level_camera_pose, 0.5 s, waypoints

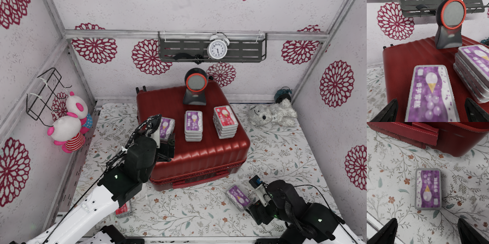R 269 773 260, -35 81 47, 80 0 60, 80. L -70 579 423, 22 28 93, 97 0 -23, 86. Camera 879, 1 77 64, 100 -1 0
R567693315465581547580500560080 L482645356522528593597500477086

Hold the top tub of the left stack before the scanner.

R563680321462576552566483573086 L482645356522528593597500477050
